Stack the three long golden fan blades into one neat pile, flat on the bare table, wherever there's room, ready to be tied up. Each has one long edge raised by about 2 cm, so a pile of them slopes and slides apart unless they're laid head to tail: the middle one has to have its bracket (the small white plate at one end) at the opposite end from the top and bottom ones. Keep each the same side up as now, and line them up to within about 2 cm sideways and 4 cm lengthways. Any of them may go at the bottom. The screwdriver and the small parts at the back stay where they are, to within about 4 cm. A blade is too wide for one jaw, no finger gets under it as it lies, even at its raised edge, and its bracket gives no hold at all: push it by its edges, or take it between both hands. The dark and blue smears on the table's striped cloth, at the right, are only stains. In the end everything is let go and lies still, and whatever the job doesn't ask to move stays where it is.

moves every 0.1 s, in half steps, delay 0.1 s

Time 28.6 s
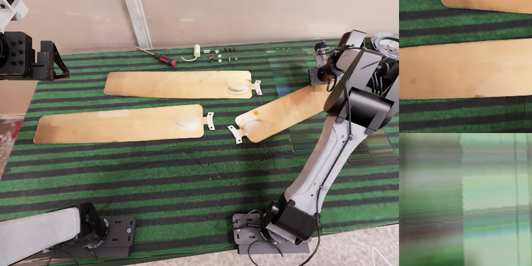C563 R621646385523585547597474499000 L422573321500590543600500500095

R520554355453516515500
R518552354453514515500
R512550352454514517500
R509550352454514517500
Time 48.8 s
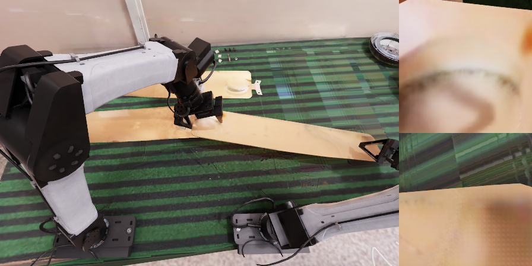C563 R628630304478573565591540486095 L506626323536593490593464499095

R365442543509496541500 L536436514520514454500
R364440544509496541500 L535436517523514455500
R361444543508496542500 L532436519523516455500
R369446536508496542500 L540440514520516454500
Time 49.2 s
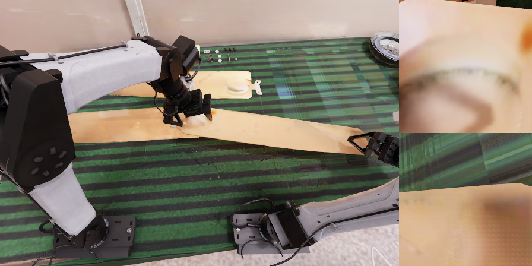C563 R621629308476573564591539488095 L498626325536593493593464500095

R357444540508494542500 L526440517521514456500
R358446538508496542500 L529440514521514456500
R369448529508496542500 L541442511519514457500
R362446533508494542500 L531442514519514457500
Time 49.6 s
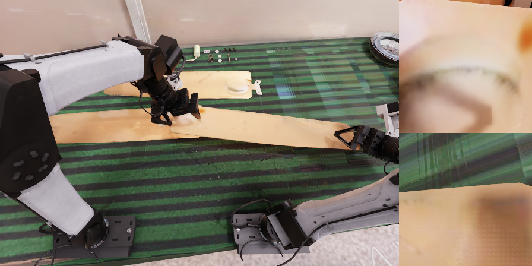C563 R613629313475574562591540490095 L490626326536593495593464501095

R351448534508494542500 L521444516519514457500
R357450529508494542500 L528446512516514456500
R361448527508494542500 L529446511516514456500
R358450526508494542500 L526446506516514456500
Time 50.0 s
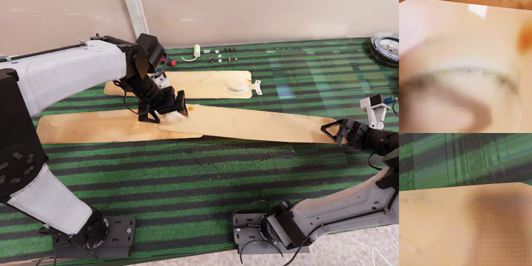C563 R604628318473575561591540492095 L480626328536593499593464503095

R340454530506490543500 L506450503515512457500
R356450523508490542500 L523448503515512457500
R368450518508492542500 L534448503515514457500
R362452517508492542500 L528452500513516458500
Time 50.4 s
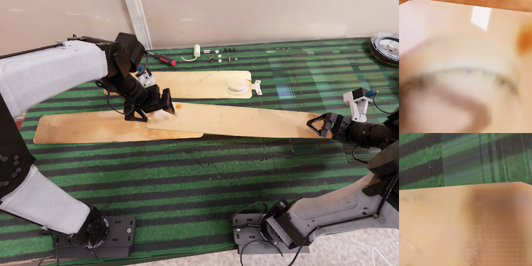C563 R594628322471575559592540494095 L470625330536593503593464505095

R341454524508488542500 L504456500510512457500
R356450518509488541500 L519454496510512457500
R369450513509490541500 L532454491510514457500
R369452513509490541500 L530454485509516456500
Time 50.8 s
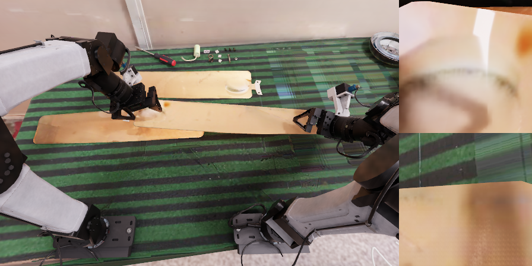C563 R584628325469576557591540495095 L460625331536593506593464507095

R347452519508486539500 L508458486507514457500
R360450513510484538500 L522458485505512456500
R376448509510486538500 L537458484505514456500
R374450510510486538500 L535460480505514456500
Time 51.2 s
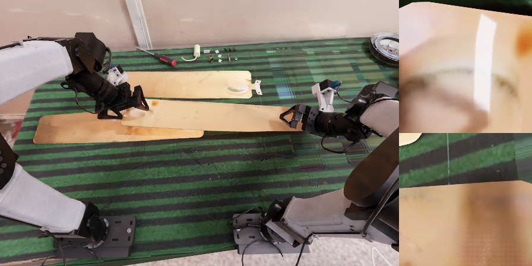C563 R574628328468577555591541496095 L450625332535593509593465508095

R351450514512482537500 L511460480504512454500
R365448510514482536500 L526460481504512454500
R381446506514484536500 L540460482504514454500
R379444510514484533500 L540460482504514451500
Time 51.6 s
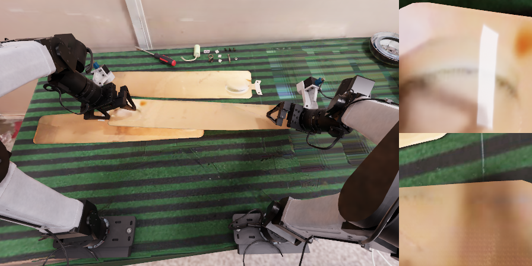C563 R565629330466577553591542498095 L441625332534594510593466509095

R357444515516480532500 L517460481503510452500
R356442514516478532500 L515460482503508452500
R357440513516478532500 L516462484503510452500
R356440514516478532500 L516466484502510451500
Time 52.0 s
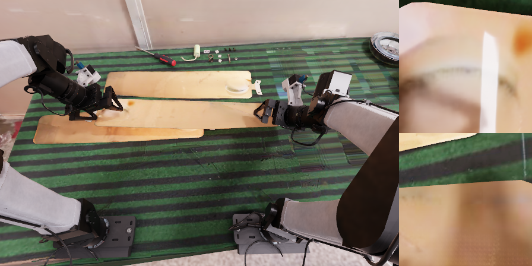C563 R554629332465578552591541499095 L430624331533594513593466510095

R362438512518478531500 L521470481499510450500
R357434513519478533500 L520470479499508450500
R358430514521478532500 L520468479501510449500
R362426517523478533500 L527468478499508450500
